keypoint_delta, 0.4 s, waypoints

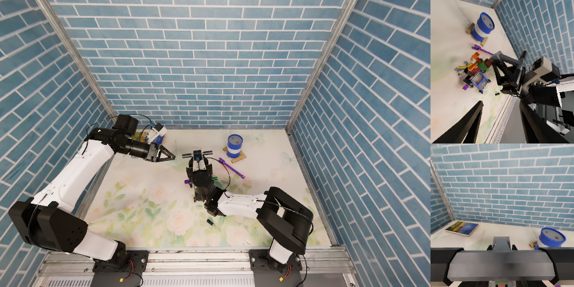R -71 574 410, -17 3 99, 99 -2 17, 32. L -173 523 364, 84 53 8, 50 -71 -49, 58. Camera 801, 1 77 64, 100 -1 0

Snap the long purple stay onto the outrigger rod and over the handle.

R500495500504496501496498500 L500500500502497498498503502
